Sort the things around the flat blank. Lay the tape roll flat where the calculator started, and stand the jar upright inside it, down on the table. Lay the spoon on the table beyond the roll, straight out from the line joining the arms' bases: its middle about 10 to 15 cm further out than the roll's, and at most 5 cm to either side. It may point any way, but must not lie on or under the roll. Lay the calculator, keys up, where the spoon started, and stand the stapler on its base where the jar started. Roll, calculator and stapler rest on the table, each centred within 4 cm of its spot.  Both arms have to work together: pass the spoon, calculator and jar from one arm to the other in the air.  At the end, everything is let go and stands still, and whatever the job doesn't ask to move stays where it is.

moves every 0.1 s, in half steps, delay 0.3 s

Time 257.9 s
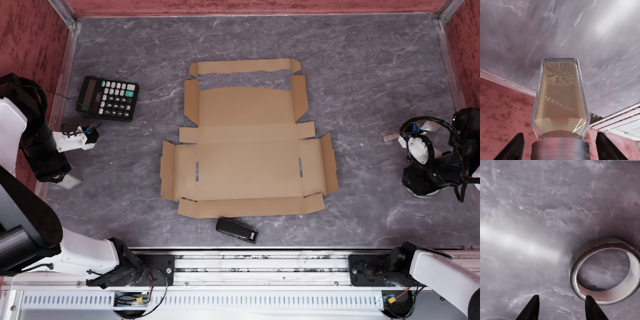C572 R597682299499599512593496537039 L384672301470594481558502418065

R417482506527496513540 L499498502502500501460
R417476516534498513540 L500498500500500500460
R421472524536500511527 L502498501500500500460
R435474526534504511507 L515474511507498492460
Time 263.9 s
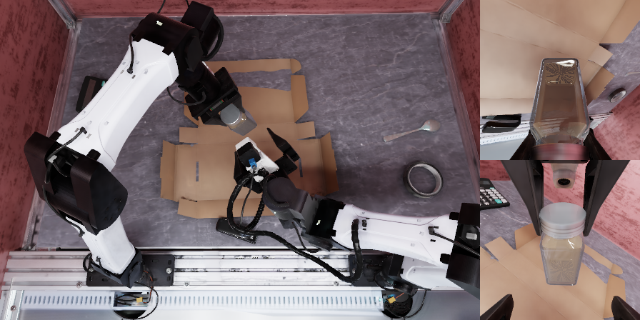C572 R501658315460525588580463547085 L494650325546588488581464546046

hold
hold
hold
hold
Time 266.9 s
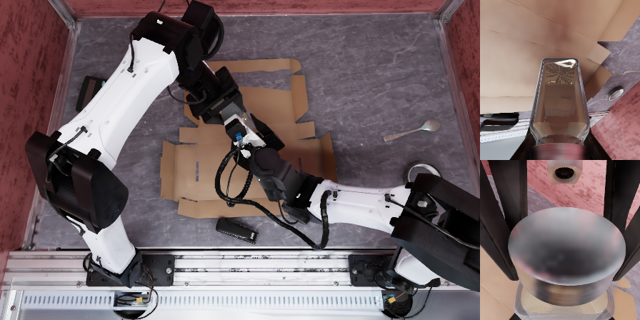C572 R496662329461526588580461546047 L494650325547587487580464547046

R498496499
R498496499
R499496497
R499496497
R499496497
R499496497
R499496497
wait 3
L500500500500500500536
R500498500 L500500500500500500536
L481478507508500507531
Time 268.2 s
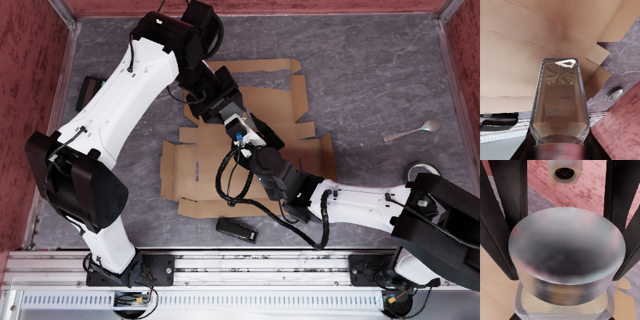C572 R496662329461526588579461547047 L494650325547587487580464547046

R508502502 L460456513517498512500
R510504503499506497490 L450444518522498515500
R537506507498508499490 L449452509524504518500
R568506511497508503490 L451462497525508520500
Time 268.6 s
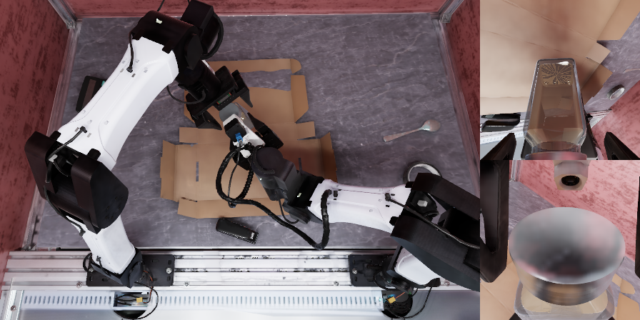C572 R495661329458524587579462549047 L494650325547587487581463545080

R592504514496510505490 L455468488525514520500
R569486515499506510490 L466472489521510515500
R557474513502504515490 L468480488521512515500
R558478510502502515490 L469486484520514517500
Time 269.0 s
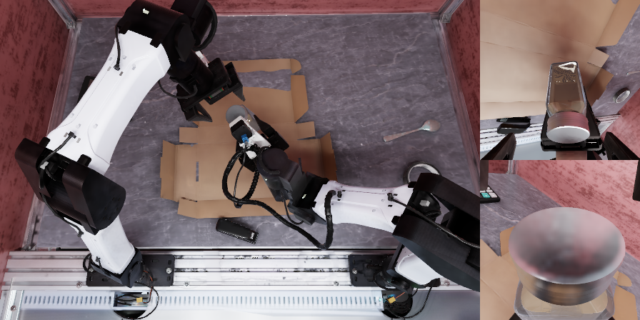C572 R501665329460527588579461548047 L489644326541591494586464537080

R575488507500502515490 L469490480521518519500
R556488507498502512490 L475488486518512516500
R554484508500500513490 L474488488521512515500
R556484509500500515490 L473488487522514517500
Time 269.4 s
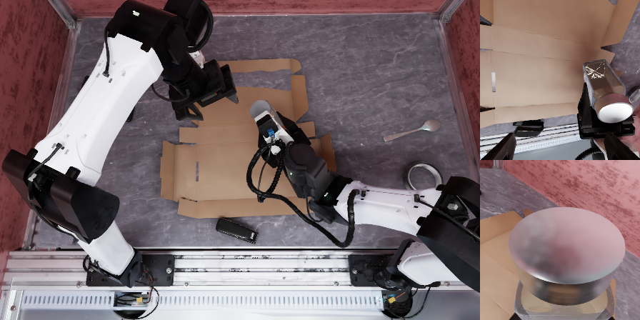C572 R513664331463527589582464545047 L485642325535594498591467526080

R573490508498500514490 L471490485524518518500
R556490509498500512490 L477486493523512513500
R551488505500498513490 L476486495523512513500
R553492504498498512490 L475488494525514514500
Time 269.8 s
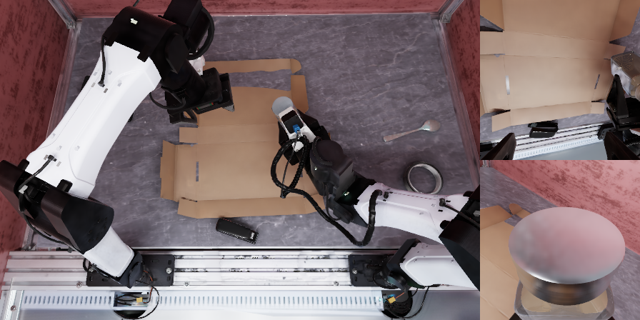C572 R525664333465527590584467543047 L483642321529596501595472515080

R570494503498498512490 L475488492526518517500
R553492504499500510490 L480488498523512513500
R549496498497496510490 L481486500526512512500
R550502495495494509490 L479490500526514512500
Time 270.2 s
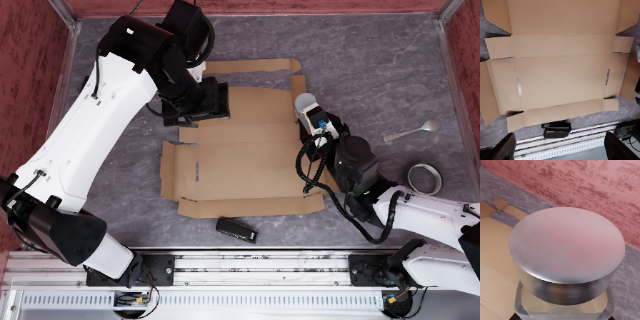C572 R537664335467527590587471541047 L480642318523597505597476503080

R569506494493496508490 L476490495527518515500
R552508495494496505490 L481486500524512512500
R541514490491492503490 L482488498527518513500
R541524483487490500490 L483494493529526515500
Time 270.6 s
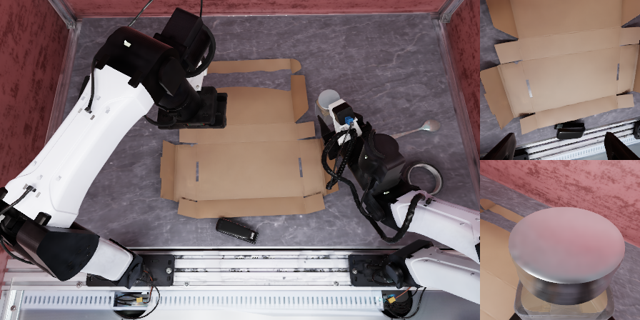C572 R548663336468526591589475538047 L478642315519598509598482491080

R557528480485492500490 L486502483530534520490
R567530479485494500490 L493500483530540520490
R560536475483492501490 L500504485528542517494
R555540471481490500490 L504510489524542516500
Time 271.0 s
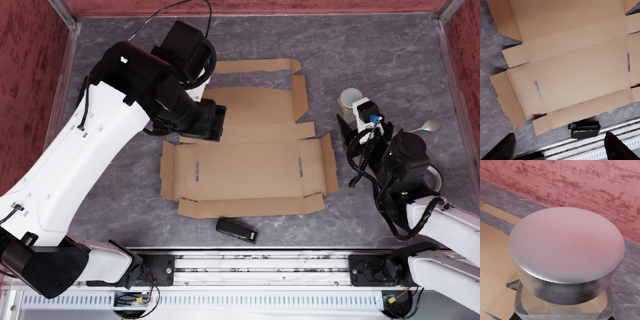C572 R559663336470526592591478536047 L476642312515598514597489476078

R552542468479488500490 L510516486521544515500
R551542465479486500490 L519520487517544514500
R548546460477486501490 L524524482513546512500
R544548459477486501490 L525526480511544512500
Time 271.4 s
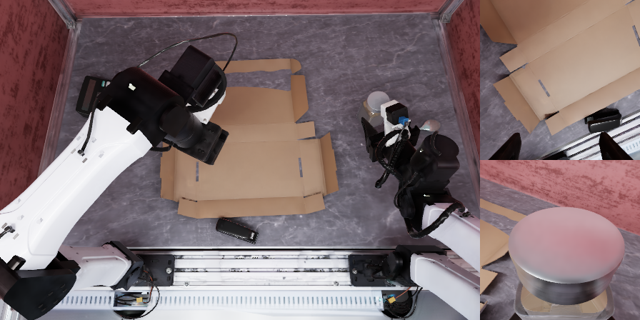C572 R574666334474530592592480533047 L477645306511598517588499452071

R541546456475484501490 L524528476509544511500
R539542456477484501490 L524530476507544511500
R537536455479484502490 L523532474507544511500
R535534454480482504490 L521532473507546511500
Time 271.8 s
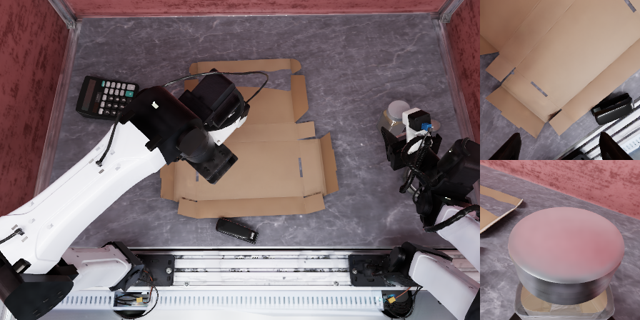C572 R587671330476538589593482533047 L481650300509598515571504430071

R526524443484484512490 L520536470505546510500
R517516430489486522490 L517536472505546510500
R505506424496488528490 L515536471503544509500
R495494427501488530490 L516538469503546509500
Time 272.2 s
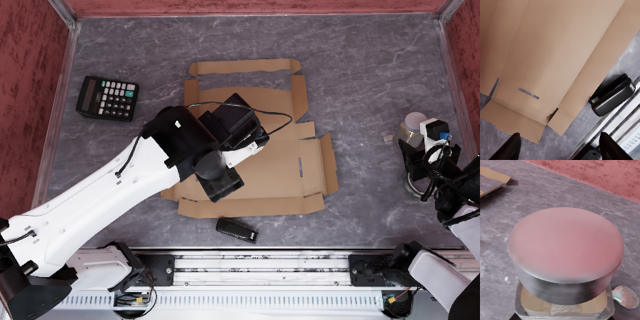C572 R598675324478545587593481533047 L485655293507599511549506413071

R487482435509490532490 L514540467503546509500
R484474443515492534490 L513542464501546511500
R488480450517492533490 L509540463501546511500
R493488454520492531490 L507540464501546511500
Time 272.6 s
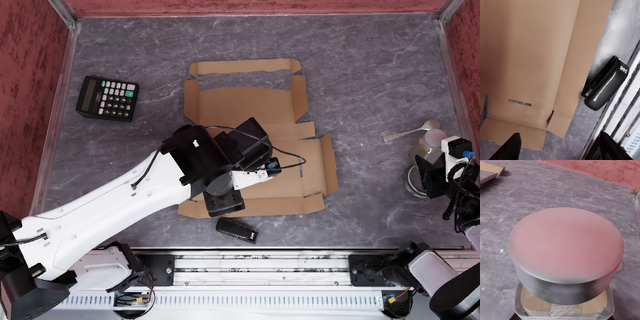C572 R607676314480545587595486529047 L487660286505600508524506403071

R495498461518492531490 L504538468501542509500
R493502469518492531490 L502534473502536507500
R486498477518492529490 L502528482503528505500
R480492483517492526490 L501520490503518503500
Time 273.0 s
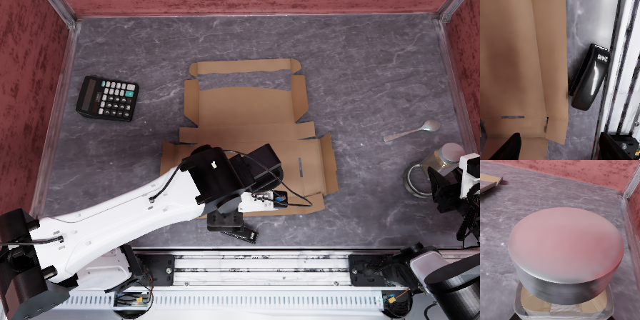C572 R612675306481538590596490524047 L489665279501600505497505400071

R474484490516492524490 L500518492503514503500
R468480496514492523490 L499518491503512503500
R467478498511494526490 L497520491503512505500
R469480499510496528490 L497520491503512505500
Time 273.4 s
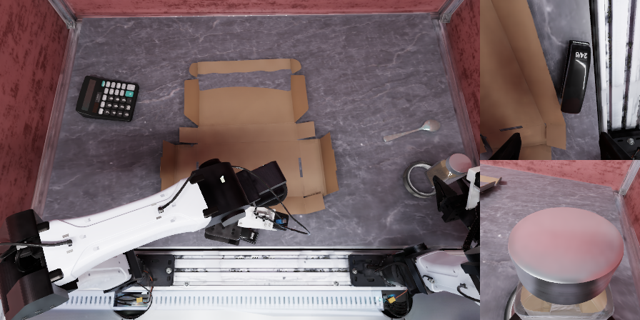C572 R616678302480535592597491524047 L489668274499600503480503402071

R469482499509496530490 L497520491503512505500
R471480499509496530490 L497520491503512505500
R473484500508498528490 L497516495503506503500
R475486499505498525490 L497514501
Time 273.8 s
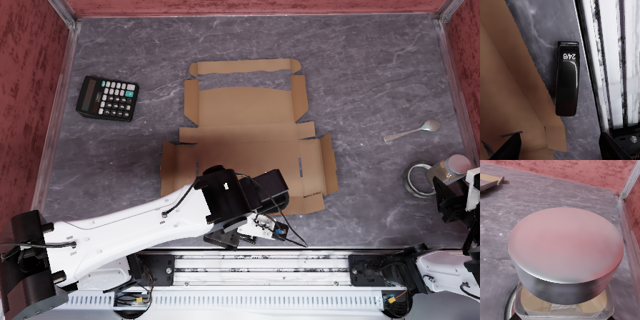C572 R615678302479534592596489526047 L489670272498600503471502404071

R480492498502500520490 L496510505
R482496497501500517490 L496510505504496501500
R489500496498500512490 L498508506504496501500
R492502498497500510490 L498508506504494501500
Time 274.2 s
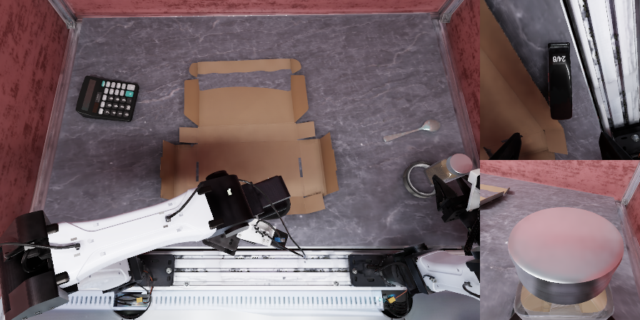C572 R614676302476529593596493527047 L489671271497600502465501406071

R496504499 L498506506504494501500
L498504506504496501500
L499504504
hold
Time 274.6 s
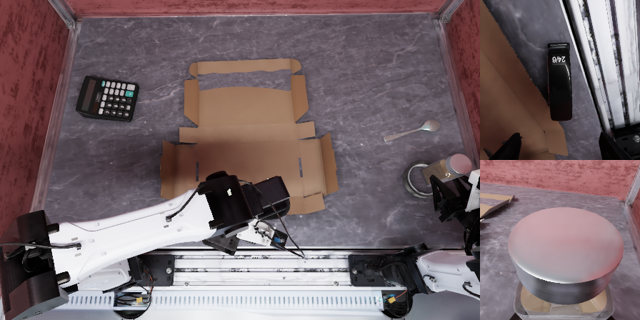C572 R612675302474527593596499527047 L489672271497600502465501406071

hold
hold
hold
hold
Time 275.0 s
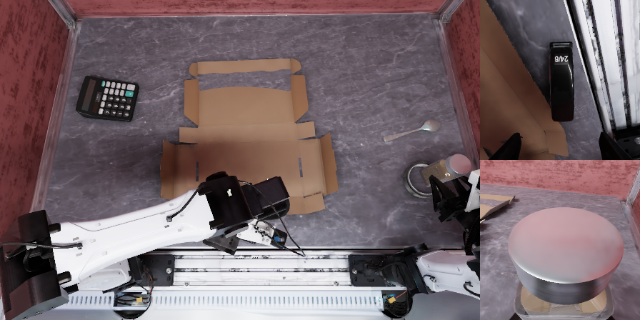C572 R612675302474527593596500527047 L489672271497600503466502406071

R502510501 L504528495500498506482
R499518502497500497490 L509558492503498511482
R499524504 L514574490504498514490
R497530503497502495490 L517578493507496513500
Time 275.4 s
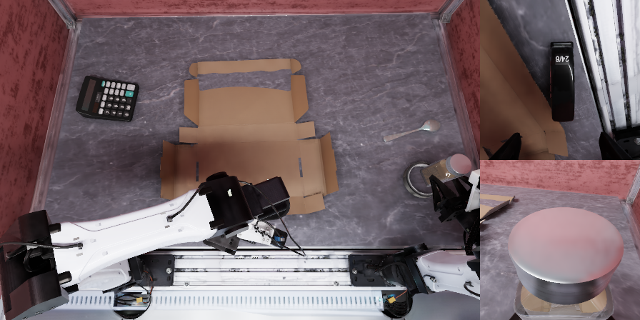C572 R612675302474527593596500527047 L489672271496600504466502406067

R495538503495500496490 L523572499508496509500
R496542501495500496490 L520558502507496504500
R500542500495500494490 L516548503506496502500
R498540499496502492490 L511524505505496497494
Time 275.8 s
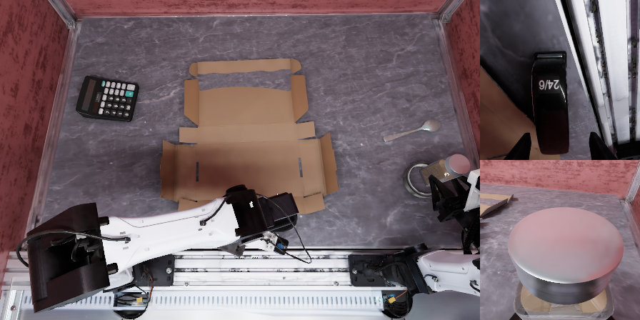C572 R612678303474527593596501526047 L490684268486599504466499406053

R498536499496502492490 L509510505503498497494
R498530499496500492490 L505502504503498497494
R501526498496500492490 L501502503
R499520497496500492490 L497502501502500501494
